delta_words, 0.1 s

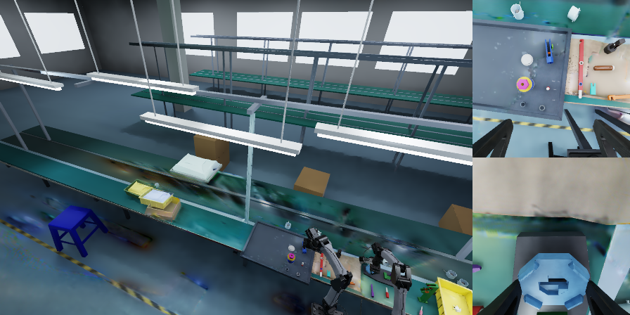R 1086 1711 1007, 0 100 2, 40 -2 92, 72. L 555 1425 1012, 14 86 49, 95 2 -30, 92. Camera 1754, 0 54 84, 100 0 0

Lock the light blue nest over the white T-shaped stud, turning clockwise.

R near 2 tipaway 0 close 7 L right 0
